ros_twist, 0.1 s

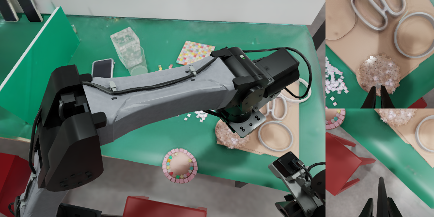R 119 -195 99, 31 26 -91, 63 -78 0, 22. L 297 -106 78, 17 -20 -96, -74 -67 1, 9. Camera 54 -4 566, 46 17 -87, 18 -98 -10

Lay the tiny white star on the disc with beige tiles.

right_twist: {linear: {x: 0.000, y: 0.000, z: 0.000}, angular: {x: 0.00, y: 0.00, z: 0.00}}
right_gripper: {position: 0.023}
left_twist: {linear: {x: -0.001, y: -0.002, z: -0.056}, angular: {x: 0.02, y: 0.03, z: 0.00}}
left_gripper: {position: 0.000}
